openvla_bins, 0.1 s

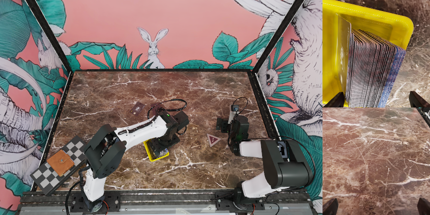R 350 56 971, 12 -45 88, 99 2 -13, 95. L 12 187 874, -3 55 83, 83 -45 33, 79. Camera 893, 1 -54 -84

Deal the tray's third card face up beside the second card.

128 128 128 128 128 128 255 121 122 128 126 128 135 214
